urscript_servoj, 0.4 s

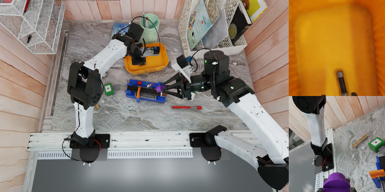R joints 26 62 54 -28 -62 -3, 180 -53 280, -5 96 -27, 87 -9 -48, 27. L joints -28 124 104 -47 14 57, 428 25 76, 20 -38 -90, -98 -7 -19, 25. Camera -18 20 808, 30 1 -95, -1 -100 -1
servoj([0.4542, 1.0738, 0.9439, -0.4871, -1.0762, -0.0567]) # right
rq_move(178) # right
servoj([-0.4917, 2.1712, 1.8076, -0.8203, 0.2487, 0.9886]) # left
rq_move(186) # left

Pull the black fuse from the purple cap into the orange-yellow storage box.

rq_move(206) # right
servoj([-0.3920, 1.9848, 1.7553, -0.9540, 0.2317, 0.8655]) # left
rq_move(167) # left
